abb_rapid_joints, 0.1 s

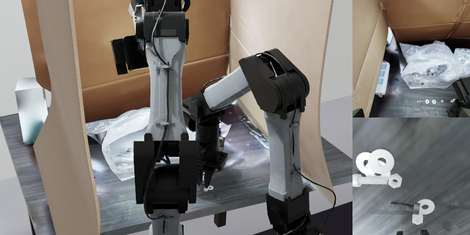R joints 12 102 60 -46 0 60, 296 -88 28, 3 1 -100, -74 -67 -3, 18. L joints -23 65 99 -68 -18 -12, 269 90 424, 84 -2 -54, -3 -100 0, 92. Camera -669 438 844, 79 -37 -49, -42 -91 0
T_ROB_R: MoveAbsJ [11.6,101.9,59.5,-46.1,-0.1,59.6], vmax, fine, tool0;
T_ROB_R: g_MoveTo 17.8;
T_ROB_L: MoveAbsJ [-23.4,64.9,98.5,-68.2,-18.4,-12.2], vmax, fine, tool0;
T_ROB_L: g_MoveTo 92.2;

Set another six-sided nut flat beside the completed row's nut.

T_ROB_R: MoveAbsJ [10.8,101.5,59.6,-46.2,0.1,58.6], vmax, fine, tool0;
